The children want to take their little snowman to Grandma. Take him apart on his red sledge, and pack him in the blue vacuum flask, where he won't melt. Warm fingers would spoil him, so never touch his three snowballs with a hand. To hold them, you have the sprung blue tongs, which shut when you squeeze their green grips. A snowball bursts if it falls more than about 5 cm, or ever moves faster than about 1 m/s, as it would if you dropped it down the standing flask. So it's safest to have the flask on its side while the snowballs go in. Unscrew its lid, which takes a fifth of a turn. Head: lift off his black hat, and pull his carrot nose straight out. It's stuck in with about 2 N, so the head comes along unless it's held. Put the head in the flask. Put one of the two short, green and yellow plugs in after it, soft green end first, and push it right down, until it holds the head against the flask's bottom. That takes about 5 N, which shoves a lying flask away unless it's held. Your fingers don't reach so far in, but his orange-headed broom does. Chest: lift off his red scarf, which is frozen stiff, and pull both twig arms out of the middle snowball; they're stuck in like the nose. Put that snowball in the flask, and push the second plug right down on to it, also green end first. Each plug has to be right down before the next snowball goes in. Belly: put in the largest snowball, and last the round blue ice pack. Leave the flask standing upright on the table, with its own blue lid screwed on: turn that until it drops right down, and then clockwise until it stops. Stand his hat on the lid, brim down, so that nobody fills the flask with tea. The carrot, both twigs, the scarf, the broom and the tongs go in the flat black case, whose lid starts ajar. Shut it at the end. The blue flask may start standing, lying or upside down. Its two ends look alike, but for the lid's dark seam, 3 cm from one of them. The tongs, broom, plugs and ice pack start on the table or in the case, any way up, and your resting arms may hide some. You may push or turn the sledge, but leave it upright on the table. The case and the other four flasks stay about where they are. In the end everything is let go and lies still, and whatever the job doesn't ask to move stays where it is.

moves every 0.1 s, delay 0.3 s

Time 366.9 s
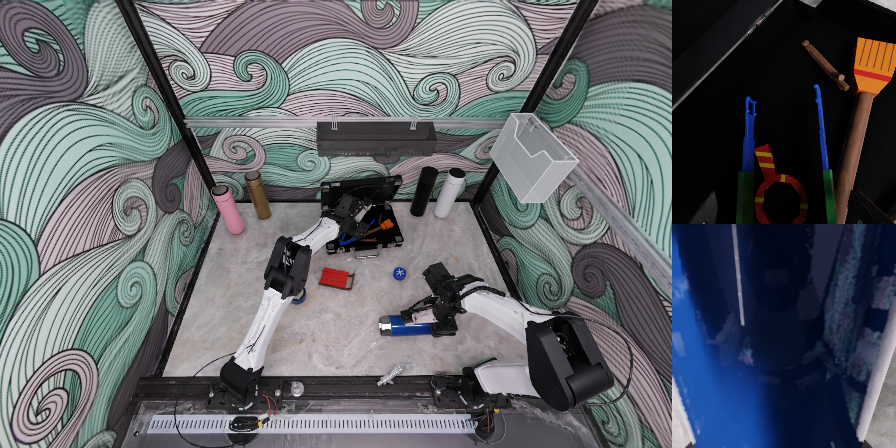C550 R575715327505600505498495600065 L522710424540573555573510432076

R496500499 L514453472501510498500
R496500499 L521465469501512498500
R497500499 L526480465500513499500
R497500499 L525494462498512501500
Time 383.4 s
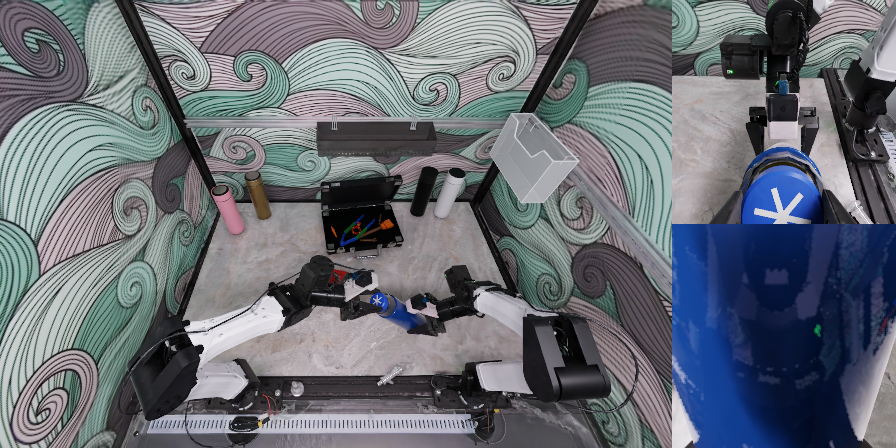C550 R552702326424565501501499600065 L528666325595531501502499400045

hold
L501502500
L502502501500500499500
L503504500
L503505500
L503502500
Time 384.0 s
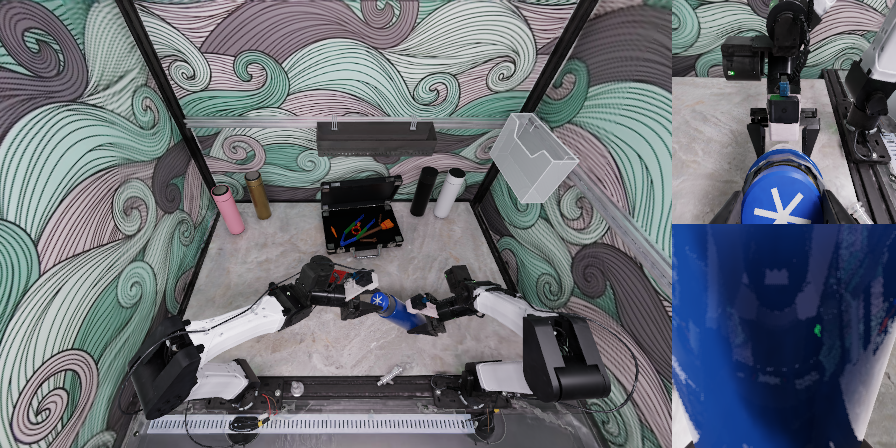C550 R552702326424565501501499600065 L529666325595531502502500400045

L502499501
L501497501
L500498500
hold
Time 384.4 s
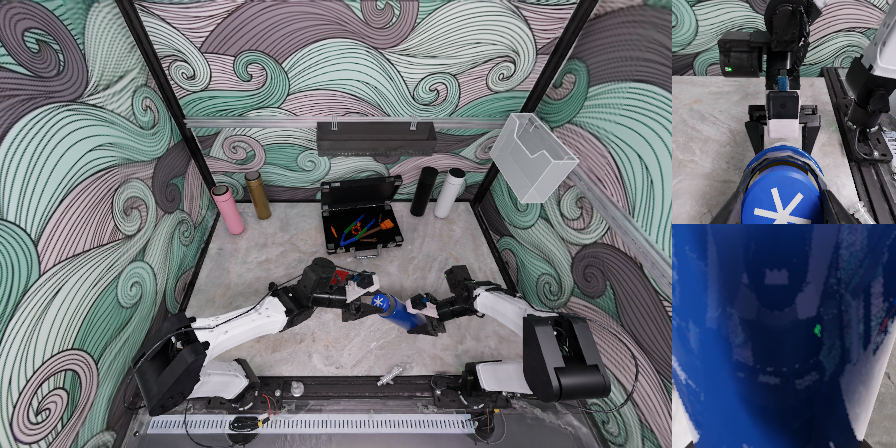C550 R552702326424565501501499600065 L529668325595530501501500400045

hold
hold
hold
L500499500500500501540
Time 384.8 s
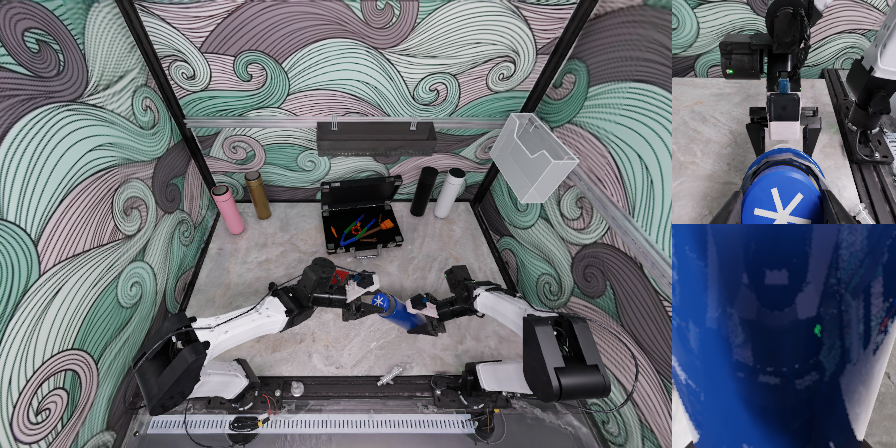C550 R552702326424565501501499600065 L530668325595530502502500400045

L500499500500500501540
L500499500500500501525
hold
hold
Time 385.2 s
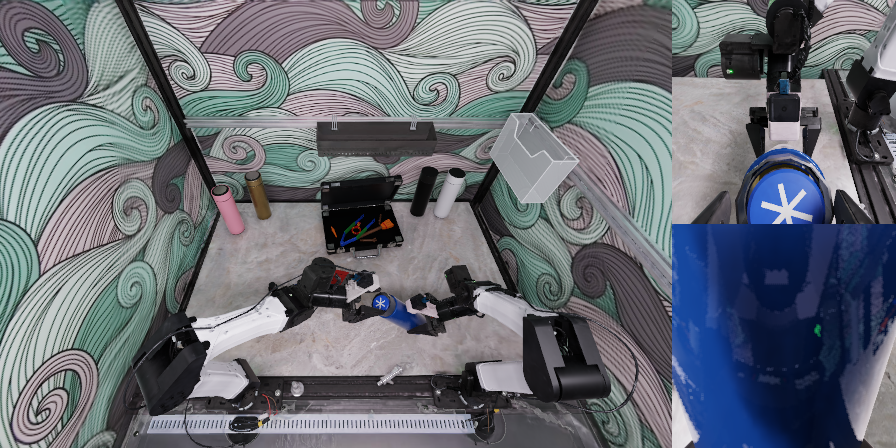C550 R552702326424565501501499600065 L530668325595530502502500400083

hold
L500498500
L488483500502502500500
L477468500504504500500
